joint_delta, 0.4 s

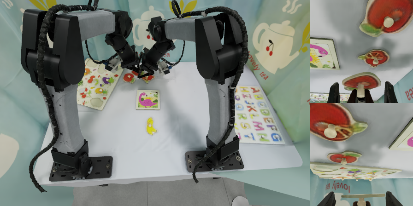R joints 21 123 95 -49 -36 114, 389 28 80, -4 61 -79, -100 -4 2, 63. L joints -18 118 96 -59 22 -112, 387 35 91, 1 -40 -92, 100 4 0, 11. Camera -104 3 580, 54 -6 -84, -6 -100 3

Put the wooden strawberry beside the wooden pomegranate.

R499501498502508500499 L500500499500500500489
